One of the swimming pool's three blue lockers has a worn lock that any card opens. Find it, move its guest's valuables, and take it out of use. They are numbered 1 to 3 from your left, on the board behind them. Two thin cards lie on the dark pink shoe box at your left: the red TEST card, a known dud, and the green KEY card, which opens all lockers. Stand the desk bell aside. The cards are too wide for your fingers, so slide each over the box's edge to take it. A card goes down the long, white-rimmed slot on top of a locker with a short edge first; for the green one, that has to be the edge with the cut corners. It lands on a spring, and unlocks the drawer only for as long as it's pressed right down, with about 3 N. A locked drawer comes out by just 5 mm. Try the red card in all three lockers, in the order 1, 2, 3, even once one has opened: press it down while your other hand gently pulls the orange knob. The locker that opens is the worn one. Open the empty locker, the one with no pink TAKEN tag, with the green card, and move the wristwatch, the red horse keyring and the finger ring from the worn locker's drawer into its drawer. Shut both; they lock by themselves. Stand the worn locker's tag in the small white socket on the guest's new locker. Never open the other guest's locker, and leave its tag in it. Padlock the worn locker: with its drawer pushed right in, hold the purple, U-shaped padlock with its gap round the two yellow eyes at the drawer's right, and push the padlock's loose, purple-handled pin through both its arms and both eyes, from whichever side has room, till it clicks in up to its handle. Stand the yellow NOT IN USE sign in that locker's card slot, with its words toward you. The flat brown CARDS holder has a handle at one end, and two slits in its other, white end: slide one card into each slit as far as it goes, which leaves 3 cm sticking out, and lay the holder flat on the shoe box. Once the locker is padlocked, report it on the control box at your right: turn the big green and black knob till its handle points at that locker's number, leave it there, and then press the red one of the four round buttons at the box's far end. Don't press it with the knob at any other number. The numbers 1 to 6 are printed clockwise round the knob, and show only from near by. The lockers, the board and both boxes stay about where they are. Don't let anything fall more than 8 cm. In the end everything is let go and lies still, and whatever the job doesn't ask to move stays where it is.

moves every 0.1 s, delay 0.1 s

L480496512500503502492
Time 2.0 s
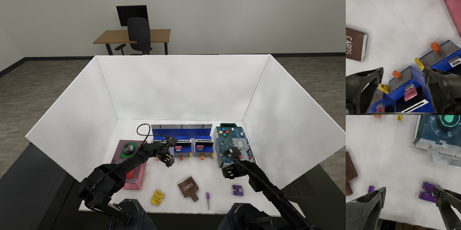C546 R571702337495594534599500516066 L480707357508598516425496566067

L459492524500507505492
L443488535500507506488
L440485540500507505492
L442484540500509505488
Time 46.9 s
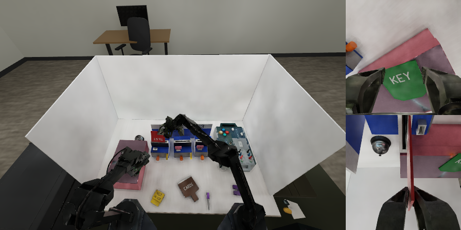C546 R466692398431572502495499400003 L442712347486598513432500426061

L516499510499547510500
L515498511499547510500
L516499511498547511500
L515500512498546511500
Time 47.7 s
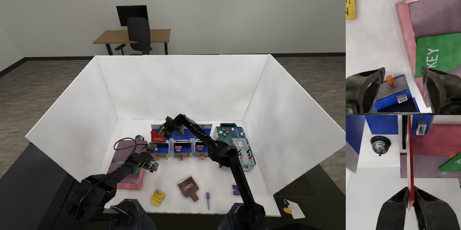C546 R466692398431572502495499400003 L450714352482596523414473543061

L515502515496546512500
L514503515496545513500
L514504516496545513495
L513504515495545513495
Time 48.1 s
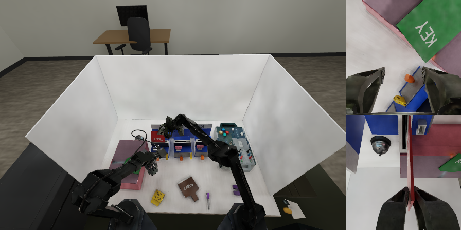C546 R466692398431572502495499400003 L452716355480594526458468585059

L513505516494544513494
L512505517494544514500
L513506516494544514500
L513507516494544514500
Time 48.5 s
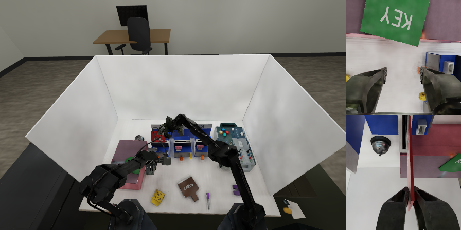C546 R466692398431572502495499400003 L455719359478593528517475595054

L512507516494544514500
L512507516493544514500
L512507516493544514493
L512507516493544514493
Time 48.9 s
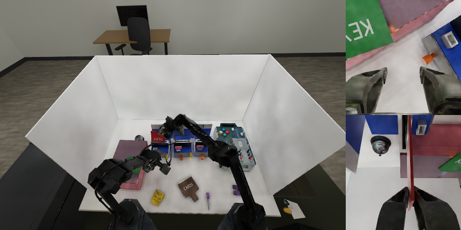C546 R466692398431572502495499400003 L456723363477593530564491576052

L513507516493544514494
L512508516493544514500
L512512519493543514500
L511516521493543514500
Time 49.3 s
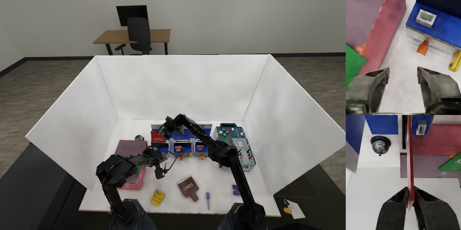C546 R466692398431572502495499400003 L459728368477592532596516523045

L507522525496529509500
L503526526499515504500
L501516519500505501500
L502505511
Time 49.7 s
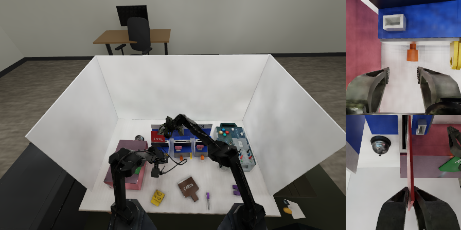C546 R466692398431572502495499400003 L460736374477591534597526496045

L504498507
L504497505
L503496504
L503496504
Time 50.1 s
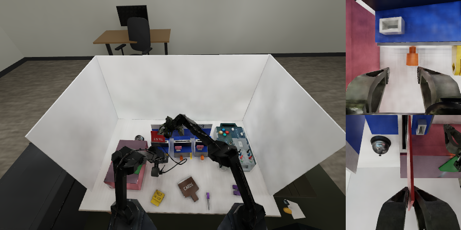C546 R466692398431572502495499400003 L460737375477591533597526495045

L503496504
L502497503
L502498502
L501498501
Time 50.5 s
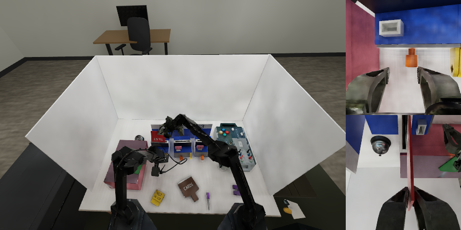C546 R466692398431572502495499400003 L460737375478591534597525495045

L501498500
hold
hold
hold
hold
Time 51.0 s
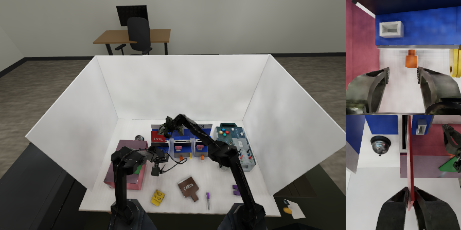C546 R466692398431572502495499400003 L460736376478591535597525496045

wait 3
R500500500 L504508506501501497500
R500500501 L509515511501501494500
R500500502 L507515510500501495500
R500502502 L502516507
R500504501 L499517505
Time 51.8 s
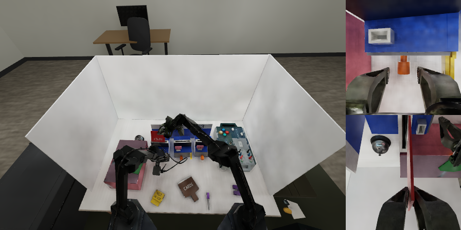C546 R466692398431572502495499400003 L464739379484592536598520494045

R500505502 L499513504
R500506501 L497508502
R500507501 L497506500
R500507501 L497505500
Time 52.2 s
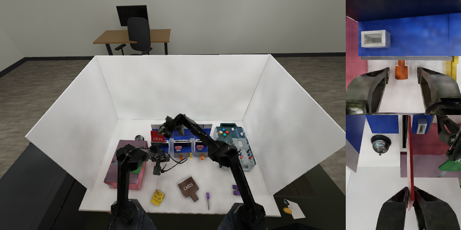C546 R466692398431572503495499400003 L464741380484592536598519494045

R501509501 L497505500
R501510501 L498504500
R503511502 L497504500
R505511502499501499498 L498502500
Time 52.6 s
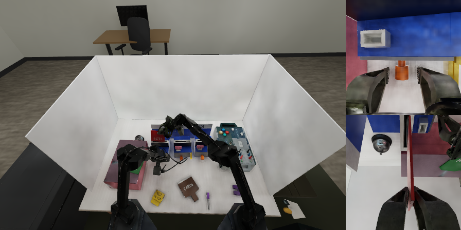C546 R466692399430572503495500400003 L463742380484592536598520494045

R506510502
R508511501499502498498
R505508500
R504506499
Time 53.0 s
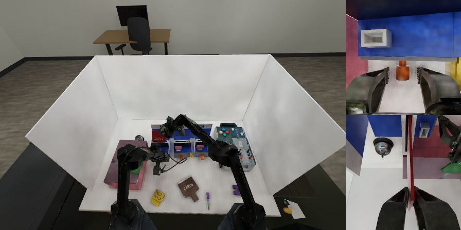C546 R468694399431572504494499400003 L463742380484592535598520494045

R504504499
R504504498
R503506499499500498498
R502506499500500497498
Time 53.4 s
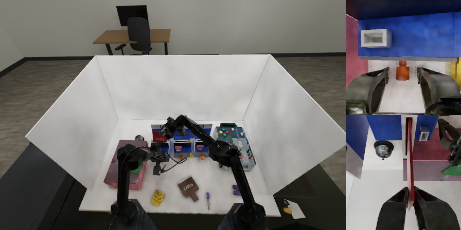C546 R469695399432573504493499400003 L463742380484592535598520494045

R501508499500500496498
R501507500
R502507500
R502506501
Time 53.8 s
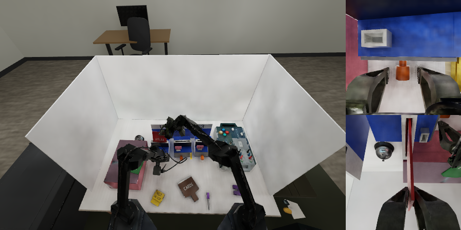C546 R468695399433574505493500400003 L463742380484592535598520494045

R502507501
R502507501
R502507501
R502507500
R502507500
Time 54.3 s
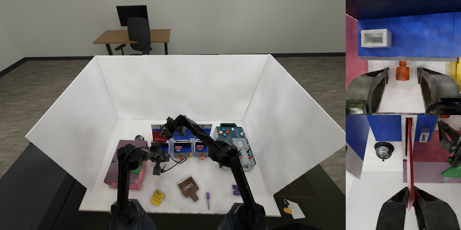C546 R468695399433575505493500400003 L463742380484592535598520494045

R502507501
R502507501
R502505501
R502504500
R502504500
R502503500
R502504500
R502503500
R501503500
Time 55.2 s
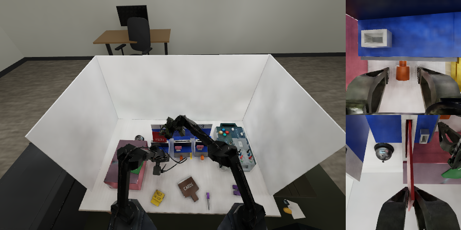C546 R468696399434575504493500400003 L463742380484592535598520494045

hold
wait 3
R499509500499500497498
R498516500498500494498
R495521499499500494498
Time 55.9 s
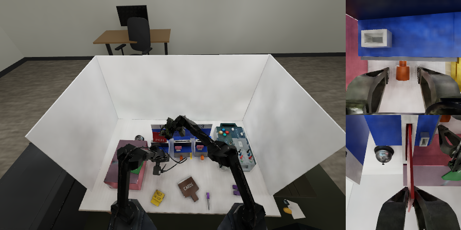C546 R469699400436577503493498400003 L463742380484592535598520494045

R492521499500499496498
R494517499
R495522497
R496521498
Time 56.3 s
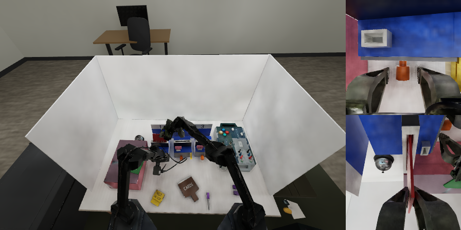C546 R468704400439579503493498400003 L463742380484592535598520494045

R497519499
R497516498
R498514498
R498514497
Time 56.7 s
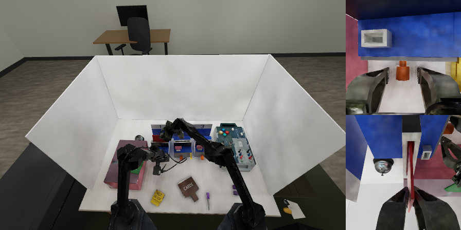C546 R467706400438578503493499400003 L463742380484592535598520494045

R500514498
R499513497 L501500500500500500463
R500514497 L500501499500500500463
R500513498 L500500500500500500476
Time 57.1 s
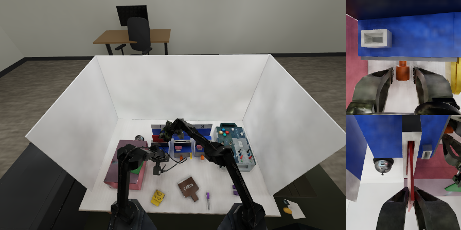C546 R467706400438578503493499400003 L463742380483592535598520494023

R500513498 L501500500500500499486
R500513498 L501500500500501499486
R500513498 L501501499500500500486
R500513498 L501500497
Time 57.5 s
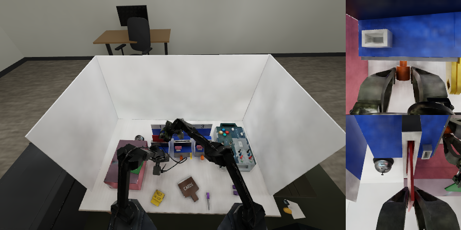C546 R467706400438578503493499400003 L463742380483592535598520494023

R500513498 L501500495
R500513498 L500500493
R500513498 L501500491
R500513498 L501500490
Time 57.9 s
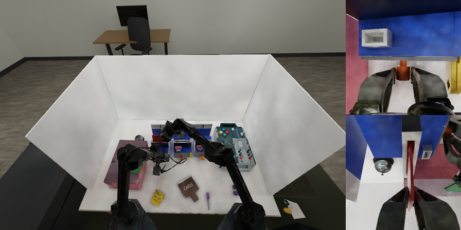C546 R467706400438578503493499400003 L463742380483592536598520494023

R500513498 L500500490
R500513498 L500501491
R500513498 L501500493
R500513498 L500500492
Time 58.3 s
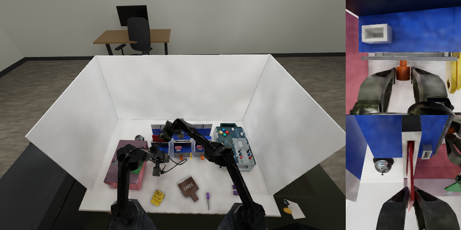C546 R467706400438578504493499400003 L463742379484592536598520494023

R500513498 L501500493
R500513498 L501500493
R500513498 L501500493
R500513498 L501500493
R500512498 L501500493
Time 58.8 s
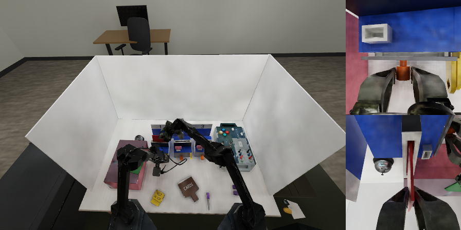C546 R467706400438578504493499400003 L463742379484592537598520494023

R500512498 L501500493
R500513498 L500500493
R500513498 L501500493
R501513498 L501500493
R500513498 L500500493
R500513498 L501500493
R500513498 L500500493
R500513498 L501500493
R499507498 L501500498
R498501498 L501500503
R498494498 L501500506
R498487499 L501500510
R497480499 L501500510
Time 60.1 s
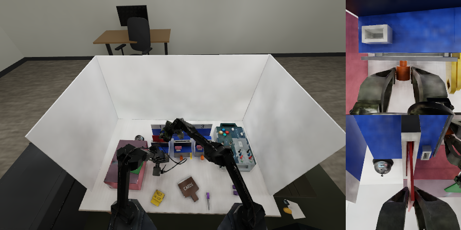C546 R467706400439579503493498400003 L463742379484592535598520494023

R497473500 L501500507
R497467499502500503498 L501500505
R496463499502500505498 L501500505
R499455500502500508498 L501500505501501500522
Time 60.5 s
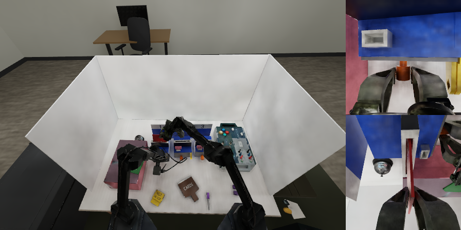C546 R468704400441581502493497400003 L463742380483592535598520495023

R501448499503500510498 L501500505501501499522
R503442499503500514498 L500500504501500499516
R504437501504501517498
R503437504505503517498 L498499501
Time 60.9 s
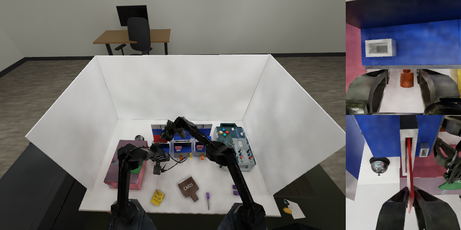C546 R470704398437577498496495400003 L464743381484592536598519494044

R501435505506503516498
R516426501507500512498 L501482497
R532418497509497509498 L502465494
R548421500509497506498 L513456485502499499500
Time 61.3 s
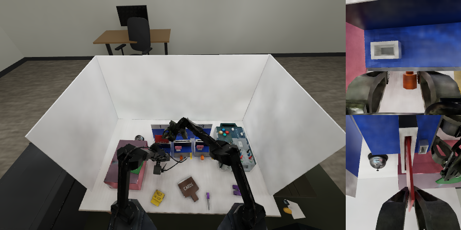C546 R475701396432573497498494400004 L465739380485592535598519493045

R558432505508499504497 L520455479504497497500
R562449509506500503498 L536468479502498496500
R570453514506502503497 L549479482501499496500
R574460520505504503497 L556490488500499496500
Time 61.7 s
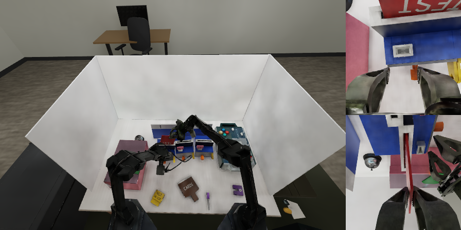C546 R488697391434574490508494400004 L475728374487592537599516497045

R576467526506507502497 L560496492500499495500
R567475530506509502497 L560501494499499496500
R559484533505511501497 L559503494498498496500
R551483534505512501497 L553508499498497496500
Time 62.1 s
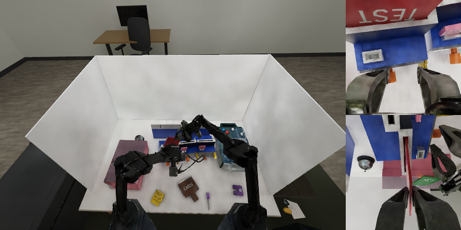C546 R496697389433573488512495401004 L495727371490593536599511499045

R547482533505512501497 L546514503498497496500
R546483533505511500497 L527521510499498497500
R547483533504511500498 L512525515
R547483533504511500498 L504516511
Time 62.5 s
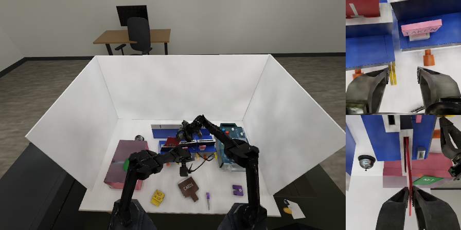C546 R496697389432573489512496401003 L507732374493593536600507500045

R546482533504511500498 L497512504
R546483533504512500498 L494511501
R546483533504511500498 L492511501
R546483533504511500498 L493510502
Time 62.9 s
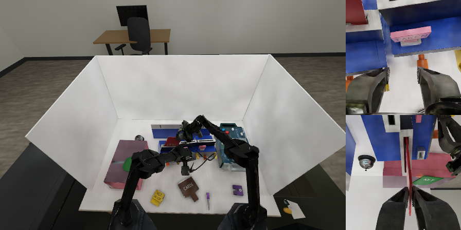C546 R496697389432573489512496401003 L509733375495593536600506500044

R545483533504511500498 L491509501
R545483533504511500498 L490505501
R545483533504511500498 L490504501
R545483533504511500498 L490504501499498502500
R545483533504511500498 L492503501
R545483533504511500498 L491503501
R545483532504511500498 L491503501
R545483532504511500498 L491503501
R545483533504511500498 L491503501
R545483533504511500498 L491503501
R545482533504511500498 L491503501
R545482533504511500498 L491503501
R545482533504511500498 L491503501
R500500500500500500498 L500500500500500500500
L500500500
R504498503
R504499503
R505499504
R505499503 L500492495
R504499503 L501484490
R505499503 L500474475498497499500
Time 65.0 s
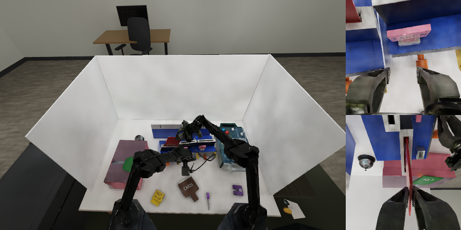C546 R496696389432572489512496401003 L508733374494593535600506500043

R505499503 L498469461497495498500
R505498503 L493469449495490496500
R505499503 L489468444494486494500
R505498504 L472472455493478494500
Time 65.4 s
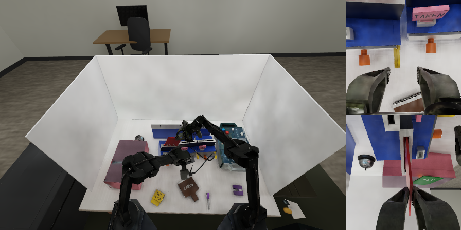C546 R496696389432572489512496401003 L502725360491596528599505514044

R505498503 L457474469493472494500
R505499503 L447477480494467494500
R505499503 L444478486494465493500
R503499503502500499498 L447480486495465493495
